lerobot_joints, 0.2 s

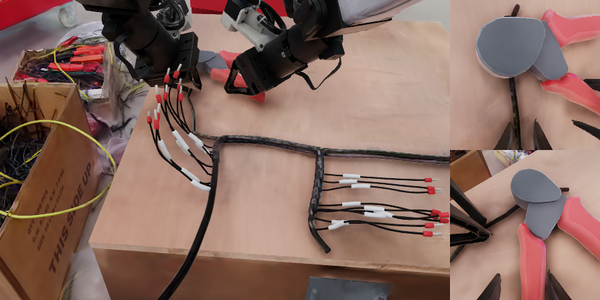R joints 22 141 102 -11 -23 -19, 533 21 22, 41 59 -70, 78 -62 -7, 43. L joints -12 134 96 -23 18 -9, 528 104 18, 40 -39 -83, -21 -92 33, 19. Camera -38 25 379, 74 3 -67, 4 -100 0
{"right_j1.pos": 22.4, "right_j2.pos": 141.0, "right_j3.pos": 102.4, "right_j4.pos": -11.2, "right_j5.pos": -22.5, "right_j6.pos": -18.9, "right_grip.pos": 47, "left_j1.pos": -12.2, "left_j2.pos": 133.8, "left_j3.pos": 96.3, "left_j4.pos": -22.7, "left_j5.pos": 17.7, "left_j6.pos": -9.0, "left_grip.pos": 21}

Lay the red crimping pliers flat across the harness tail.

{"right_j1.pos": 19.5, "right_j2.pos": 131.1, "right_j3.pos": 96.2, "right_j4.pos": -13.3, "right_j5.pos": -23.9, "right_j6.pos": -21.0, "right_grip.pos": 48, "left_j1.pos": -11.1, "left_j2.pos": 130.1, "left_j3.pos": 96.6, "left_j4.pos": -26.9, "left_j5.pos": 16.5, "left_j6.pos": -8.1, "left_grip.pos": 22}
